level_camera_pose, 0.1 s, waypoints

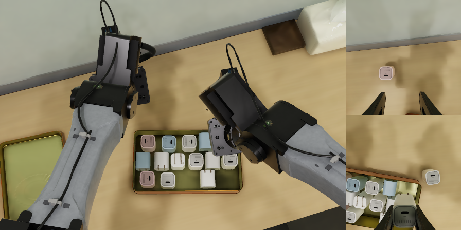R 108 734 215, -8 95 30, 98 3 18, 29. L -102 734 315, -7 87 50, 99 -1 17, 48. Camera 838, 0 95 32, 100 0 0
R527683304492595530598503518029 L474684329493587550599499517048

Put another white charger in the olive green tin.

R529688304500594534600500500019 L464690334493586550599499515048
